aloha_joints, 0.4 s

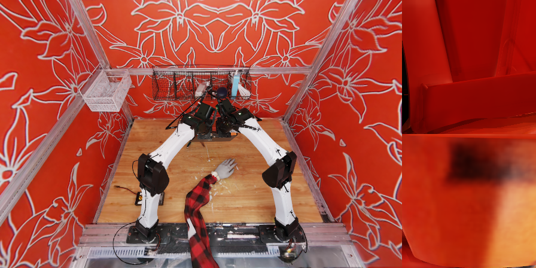R joints 32 124 133 -69 1 117, 444 -29 218, 44 24 -86, -89 -4 -46, 15. L joints -33 116 118 -55 -1 -116, 444 23 219, 52 -29 -80, 84 -2 55, 57. Camera -126 65 882, 64 0 -77, -1 -100 0
[-0.576, 2.029, 2.056, -0.954, -0.023, -2.018, 0.62, 0.564, 2.165, 2.327, -1.203, 0.023, 2.035, 0.16]

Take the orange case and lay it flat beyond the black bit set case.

[-0.576, 2.043, 2.051, -0.933, -0.027, -2.019, 0.44, 0.566, 2.157, 2.318, -1.200, 0.022, 2.034, 0.00]
